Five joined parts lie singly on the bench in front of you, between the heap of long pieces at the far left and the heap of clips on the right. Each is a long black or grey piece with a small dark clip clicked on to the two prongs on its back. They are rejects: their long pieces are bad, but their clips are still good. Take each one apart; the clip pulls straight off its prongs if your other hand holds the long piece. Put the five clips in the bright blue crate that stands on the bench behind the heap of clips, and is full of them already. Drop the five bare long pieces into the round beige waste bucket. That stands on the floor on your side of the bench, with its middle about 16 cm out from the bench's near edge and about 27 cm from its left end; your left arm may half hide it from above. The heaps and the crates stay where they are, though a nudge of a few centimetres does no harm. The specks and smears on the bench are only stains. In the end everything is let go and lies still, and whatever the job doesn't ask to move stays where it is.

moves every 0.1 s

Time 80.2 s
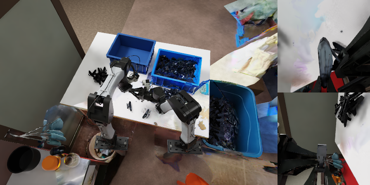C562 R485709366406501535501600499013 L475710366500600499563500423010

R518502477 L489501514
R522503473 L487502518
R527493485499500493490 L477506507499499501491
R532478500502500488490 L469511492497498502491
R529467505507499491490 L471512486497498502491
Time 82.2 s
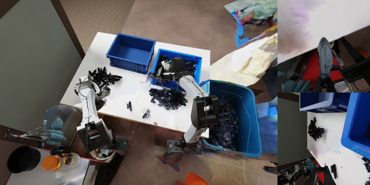C562 R521699390424554536555583493013 L434713337499600501579501439010

R522488528508499490490 L483510475
R522491528508499490490 L484511474497502499491
R524496528505499489490 L480512471497502499491
R530498535505499487490 L475512465497500498491
R524498527505499490490 L484511475497502498491
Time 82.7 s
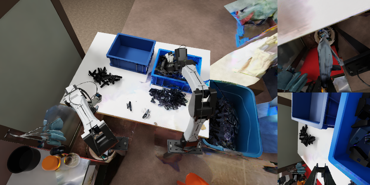C562 R530698402433564537567574495013 L424714326499600501583501444010

R522505525506499489490 L485511475497503498491
R522512524505499488490 L482512472498502498491
R525520528503500486490 L476512467498501498491
R522517521502501490490 L484511477498503498491
R521520519503501489490 L485512477498504497491
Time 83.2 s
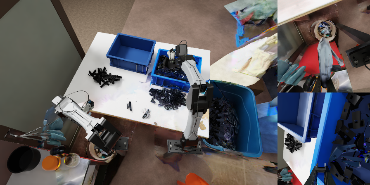C562 R536705411443573539578562498013 L415715316498600501585502448010

R519521518503500489490 L483513476498503497491
R518522519503500489490 L481514474498502496491
R518523517502501490490 L484513478498503496491
R516518514502501490490 L487511483499503497491
R514511513503501491490 L489509487499503497491
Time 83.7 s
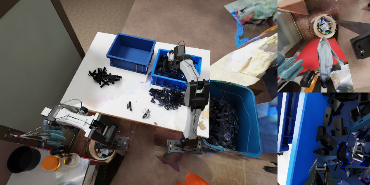C562 R541715415454580539586550498013 L408717306500600500587500450010

R512506512503501493490 L490508490499502498491
R509505510503501494490 L490507492
R507505509502500495490 L491505494500501499491
R506505509502500496490 L491504494
R505505508502500496490 L491504495500500499491
